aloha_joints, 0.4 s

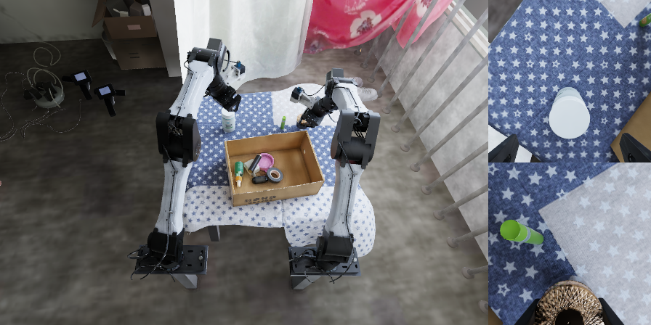R joints -6 137 116 -57 -24 -62, 517 -212 56, 24 39 -89, 86 -51 0, 49. L joints -13 139 143 -77 12 30, 509 82 150, 24 -26 -94, -70 -71 1, 89. Camera -198 34 901, 52 -2 -85, 1 -100 2
[-0.223, 2.427, 2.505, -1.351, 0.201, 0.525, 0.94, -0.103, 2.387, 2.029, -1.000, -0.425, -1.091, 0.52]

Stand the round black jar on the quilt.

[-0.223, 2.415, 2.493, -1.341, 0.202, 0.527, 0.94, -0.100, 2.381, 2.004, -0.973, -0.463, -1.103, 0.07]
